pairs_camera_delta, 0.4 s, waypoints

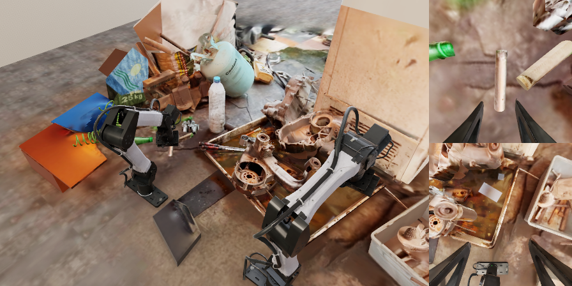R 401 115 863, 30 40 87, 79 41 -46, 92. L -215 13 1362, -2 44 90, 100 -5 5, 49. Camera 969, 0 -74 -67

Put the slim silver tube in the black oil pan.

R: position x=+0 y=+0 z=+0 | L: position x=-2 y=+41 z=+24 rotation rx=-1.6 ry=+0.9 rz=+1.7 grip=-1
